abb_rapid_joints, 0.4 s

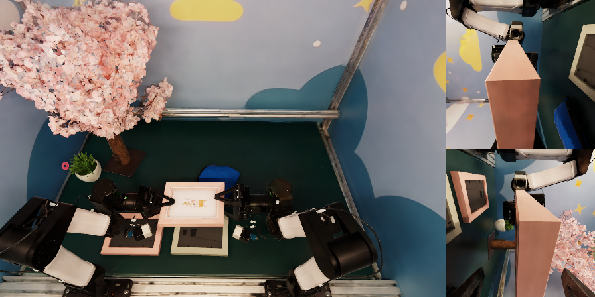R joints 19 88 19 68 -72 -91, 216 -65 181, 0 100 1, -2 -1 100, 84. L joints -12 90 18 76 79 86, 219 90 175, -1 -100 0, -1 0 -100, 18. Camera -130 -75 868, 64 0 -77, 1 -100 0
T_ROB_R: MoveAbsJ [18.6,87.6,19.3,68.4,-71.9,-90.9], vmax, fine, tool0;
T_ROB_R: g_MoveTo 83.7;
T_ROB_L: MoveAbsJ [-12.1,89.8,18.1,76.0,78.6,85.8], vmax, fine, tool0;
T_ROB_L: g_MoveTo 18.4;

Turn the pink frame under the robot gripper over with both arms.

T_ROB_R: MoveAbsJ [20.4,89.6,20.4,68.0,-69.8,-90.3], vmax, fine, tool0;
T_ROB_R: g_MoveTo 41.7;
T_ROB_L: MoveAbsJ [-12.1,89.8,18.1,75.8,78.6,85.8], vmax, fine, tool0;
T_ROB_L: g_MoveTo 0.0;
